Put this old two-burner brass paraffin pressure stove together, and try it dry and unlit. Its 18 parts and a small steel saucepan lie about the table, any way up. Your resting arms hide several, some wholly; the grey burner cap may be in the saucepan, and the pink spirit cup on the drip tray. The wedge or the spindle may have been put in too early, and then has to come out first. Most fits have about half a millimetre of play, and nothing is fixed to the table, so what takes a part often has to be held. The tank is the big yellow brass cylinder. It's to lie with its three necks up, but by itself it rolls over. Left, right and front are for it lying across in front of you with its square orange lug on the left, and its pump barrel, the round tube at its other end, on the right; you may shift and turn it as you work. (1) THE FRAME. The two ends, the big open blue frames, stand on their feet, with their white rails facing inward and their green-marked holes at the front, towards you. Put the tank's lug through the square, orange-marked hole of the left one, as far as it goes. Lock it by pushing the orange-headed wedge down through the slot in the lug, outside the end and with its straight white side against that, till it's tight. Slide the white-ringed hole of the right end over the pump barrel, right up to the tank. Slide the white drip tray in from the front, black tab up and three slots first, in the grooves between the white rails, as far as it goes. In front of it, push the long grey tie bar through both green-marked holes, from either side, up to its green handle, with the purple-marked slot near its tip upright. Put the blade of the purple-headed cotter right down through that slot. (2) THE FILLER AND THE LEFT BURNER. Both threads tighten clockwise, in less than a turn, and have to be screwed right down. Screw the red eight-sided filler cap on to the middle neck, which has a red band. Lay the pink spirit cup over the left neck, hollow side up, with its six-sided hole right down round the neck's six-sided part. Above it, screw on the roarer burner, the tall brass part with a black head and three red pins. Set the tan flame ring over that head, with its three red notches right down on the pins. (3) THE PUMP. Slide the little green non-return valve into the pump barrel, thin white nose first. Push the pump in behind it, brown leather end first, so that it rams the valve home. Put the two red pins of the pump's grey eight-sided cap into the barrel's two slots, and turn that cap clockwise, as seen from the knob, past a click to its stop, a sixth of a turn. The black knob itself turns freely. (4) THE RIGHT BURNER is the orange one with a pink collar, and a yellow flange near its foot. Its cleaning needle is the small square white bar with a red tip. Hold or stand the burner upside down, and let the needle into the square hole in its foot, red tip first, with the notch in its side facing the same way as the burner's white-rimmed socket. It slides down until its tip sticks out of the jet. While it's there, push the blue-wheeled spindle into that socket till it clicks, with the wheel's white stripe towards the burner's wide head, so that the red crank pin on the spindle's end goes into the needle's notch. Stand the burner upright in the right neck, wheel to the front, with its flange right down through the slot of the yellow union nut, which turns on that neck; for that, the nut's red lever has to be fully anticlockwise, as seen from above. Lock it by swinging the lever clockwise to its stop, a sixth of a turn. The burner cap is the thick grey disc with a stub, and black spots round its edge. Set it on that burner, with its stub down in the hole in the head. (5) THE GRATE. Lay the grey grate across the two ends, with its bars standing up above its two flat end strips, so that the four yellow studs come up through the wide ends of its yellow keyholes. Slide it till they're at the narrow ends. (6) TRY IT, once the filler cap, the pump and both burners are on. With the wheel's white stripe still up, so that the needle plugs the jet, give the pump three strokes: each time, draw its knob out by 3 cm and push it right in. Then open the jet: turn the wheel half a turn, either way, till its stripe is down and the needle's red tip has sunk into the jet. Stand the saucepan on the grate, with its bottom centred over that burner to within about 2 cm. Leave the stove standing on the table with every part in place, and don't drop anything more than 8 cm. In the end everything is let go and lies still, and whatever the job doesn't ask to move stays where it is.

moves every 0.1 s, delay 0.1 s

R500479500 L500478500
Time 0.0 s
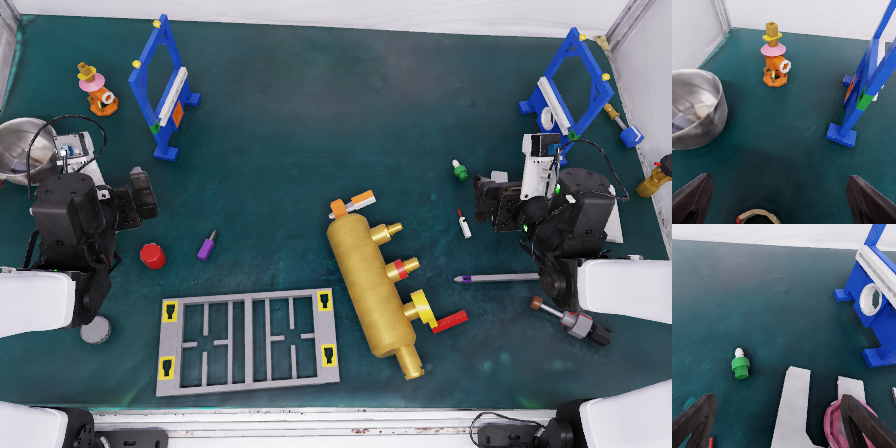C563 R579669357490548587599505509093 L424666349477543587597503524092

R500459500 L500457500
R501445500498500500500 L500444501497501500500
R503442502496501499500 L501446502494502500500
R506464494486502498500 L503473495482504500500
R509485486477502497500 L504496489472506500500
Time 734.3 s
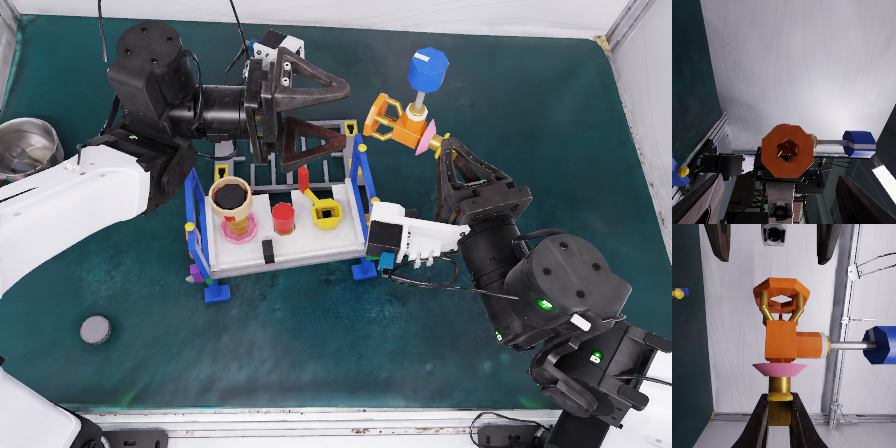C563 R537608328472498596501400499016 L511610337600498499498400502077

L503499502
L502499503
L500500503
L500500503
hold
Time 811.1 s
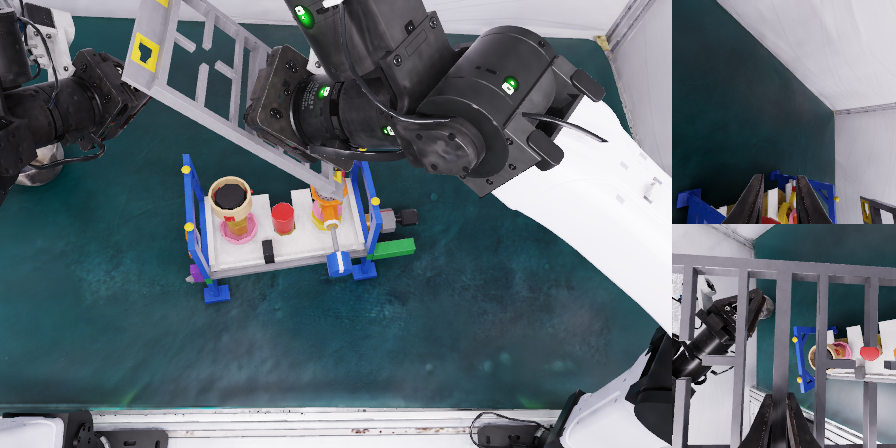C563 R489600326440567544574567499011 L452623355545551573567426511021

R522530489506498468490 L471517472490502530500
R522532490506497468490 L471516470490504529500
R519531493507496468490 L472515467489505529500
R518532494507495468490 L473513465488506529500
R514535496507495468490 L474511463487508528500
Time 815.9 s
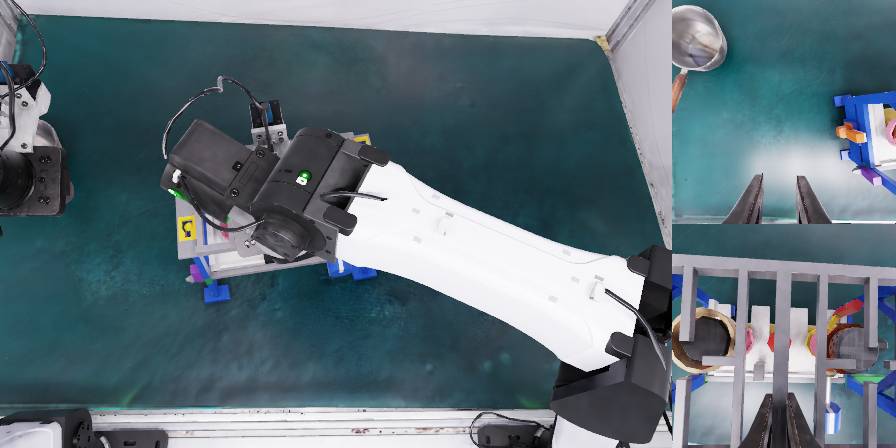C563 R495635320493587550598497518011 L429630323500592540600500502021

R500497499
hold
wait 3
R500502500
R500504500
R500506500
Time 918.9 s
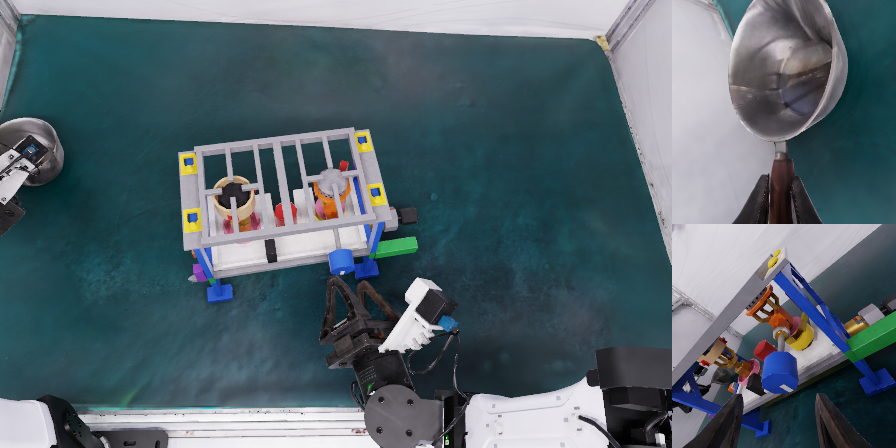C563 R515651305470509595567573514055 L383667344465569563563568461012

L538475515513510493490
L541473517516512493490
L541469518518512493490
L542464519520512494490
L548451521524515496490
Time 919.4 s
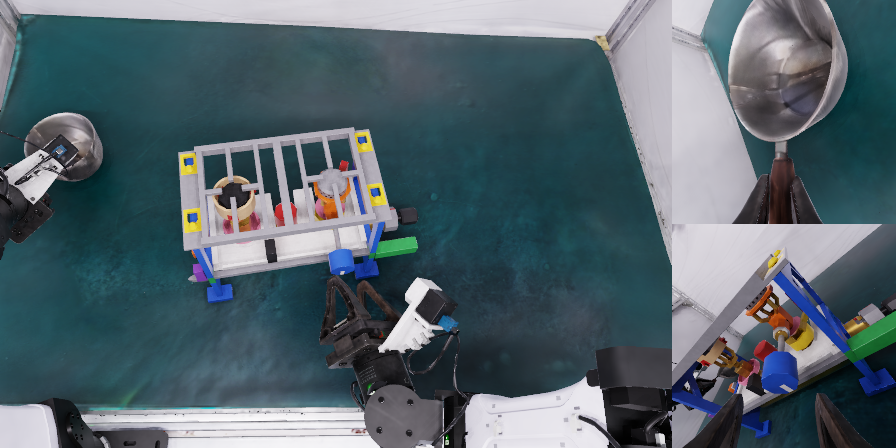C563 R515651305470509595567573514055 L398666346479568570564564457012

L553441522526517497490
L549425520527517503490
L532435516523512503490
L525429512522510507490
L517424506517508512490
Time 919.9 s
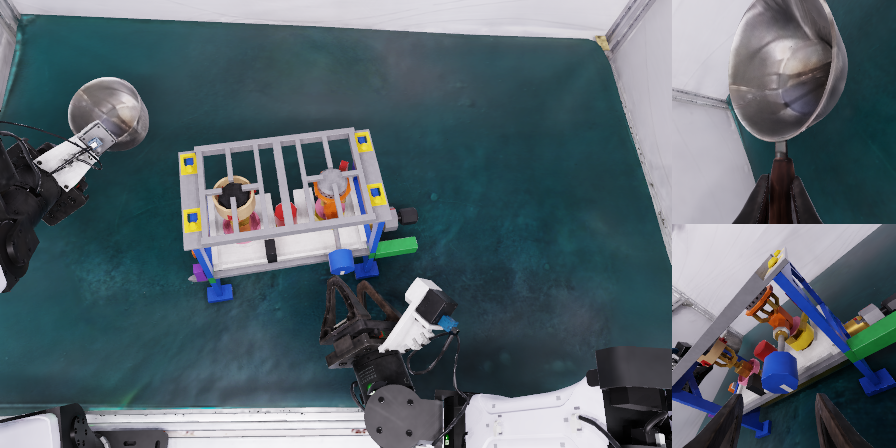C563 R515651305470509595567573514055 L416652351494553585557571459012

L512411501514507517490
L507422502512505515490
L505424492506505515490
L509435481498506516490
L525442471491511514490
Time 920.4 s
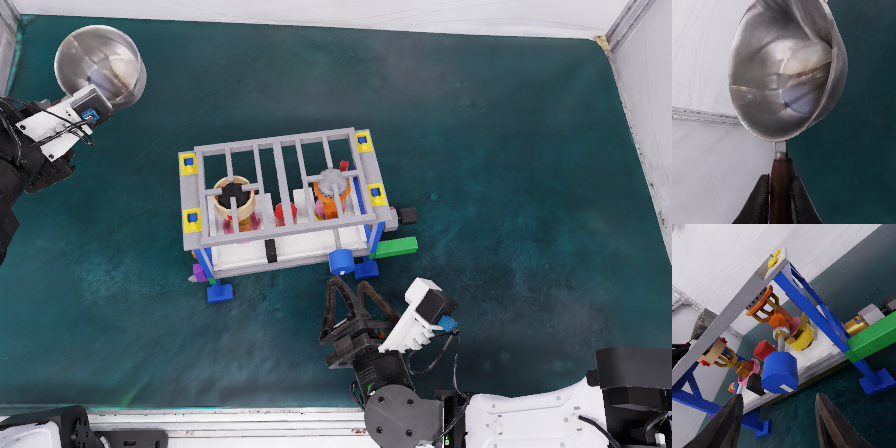C563 R515651305470509595567573514055 L420629351495544590542582462012

L538443466490516512490
L544460468489517508490
L543478471488517505490
L539490475489515503490
L538492479491514501490
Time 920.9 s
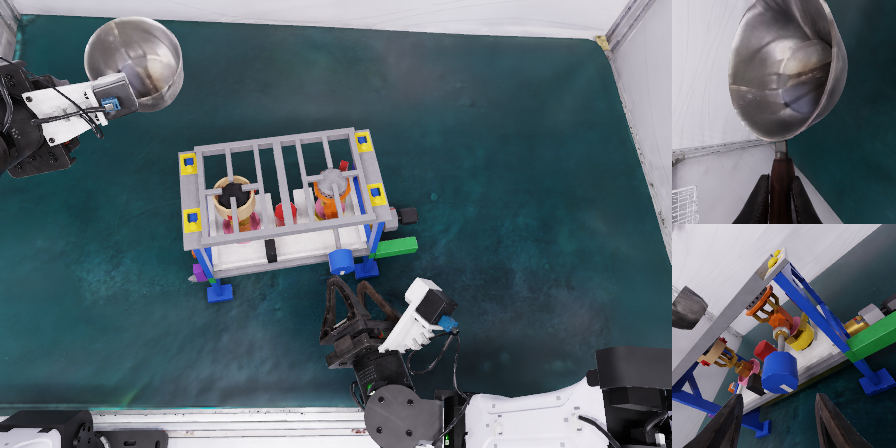C563 R515651305470509595567573514055 L436613343507555583524580445012

L541488484494515500490
L544484487496515499490
L531483491499511499490
L531483492500511498490
L534484491500511497490
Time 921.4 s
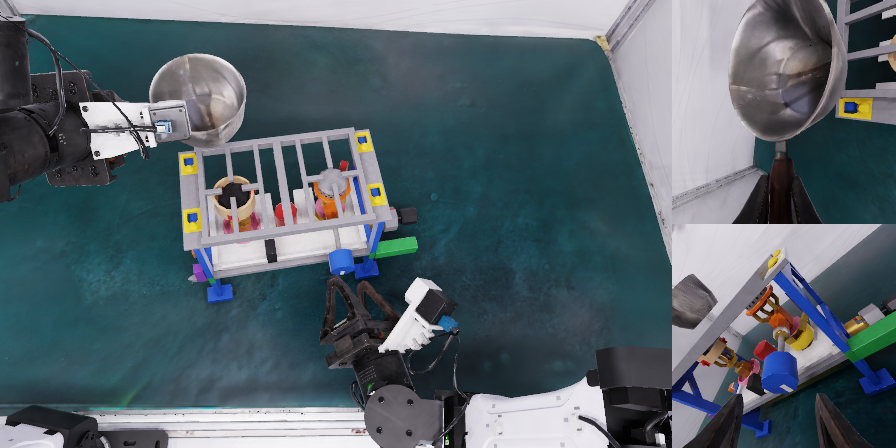C563 R515651305470509595567573514055 L452614338521566572511572431012

L543484491500513496490
L535483493502511496490
L534483493502509496490
L537483492502510495490
L541482492502511495490
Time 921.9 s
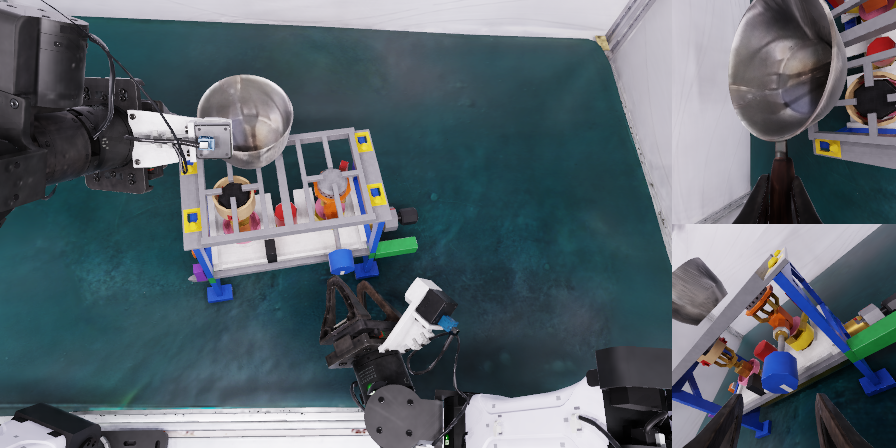C563 R515651305470509595567573514055 L465614336531569565500568427012

L534483493502509495490
L527483494503507495490
L524482494503506495490
L523482494503505495490
L521481495504505495490
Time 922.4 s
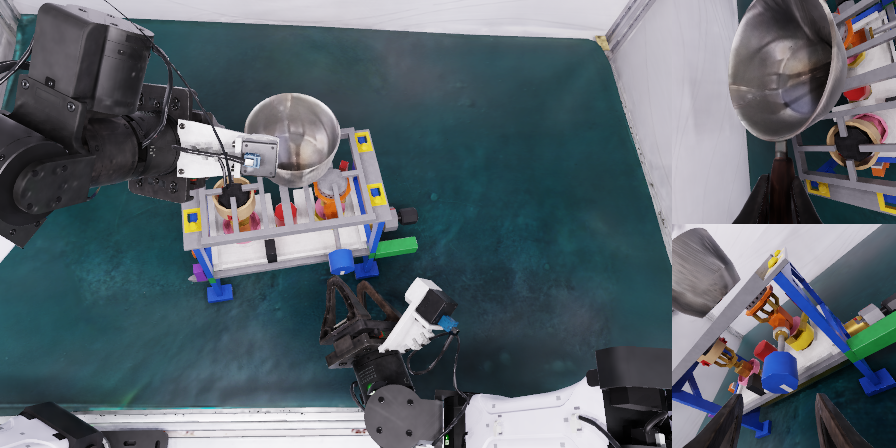C563 R515651305470509595567573514055 L478615333539571559492566426012

L517482497504504495490
L513481498504503495490
L512481499504502495490
L512480499504502495490
L512481499504502495490
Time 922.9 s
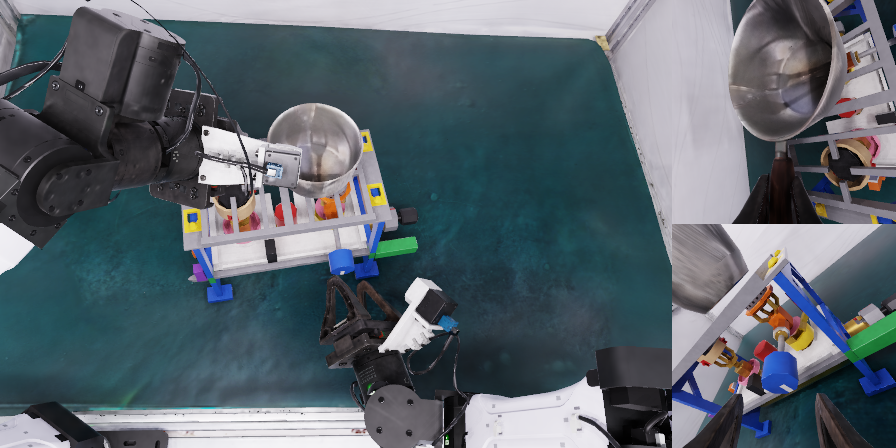C563 R515651305470509595567573514055 L484615331542572556488565425012

L512481499504502495490
L509481500504502495490
L506480501505501495490
L504480501505500495490
L503480501505500495490
